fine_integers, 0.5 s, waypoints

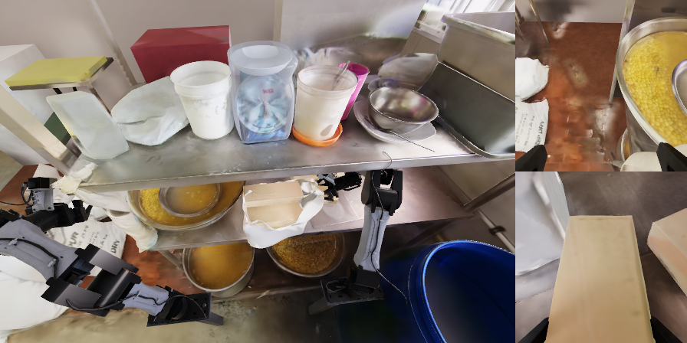R 406 -289 45, 9 84 -54, 96 -22 -18, 76. L 274 583 307, 84 -1 -54, 0 -100 2, 92. Camera -101 26 827, 65 -4 -76, -9 -100 -2
40618,-28950,4498,-18380,-13294,-8256,7568,27361,58328,30656,27428,241,14935,9194

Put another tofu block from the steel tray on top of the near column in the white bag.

42531,-28547,7793,-17093,-13935,-10556,7348,27366,58309,30677,27415,252,14937,9200
